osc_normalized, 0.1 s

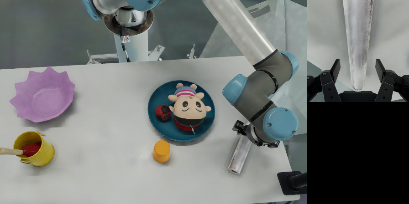R 386 661 52, -26 3 -97, -9 -100 -1, 72. Camera 792 470 887, -42 -18 -89, -41 91 1

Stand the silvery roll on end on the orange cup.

[0.000, 0.000, -0.025, 0.000, 0.000, 0.000, -0.64]
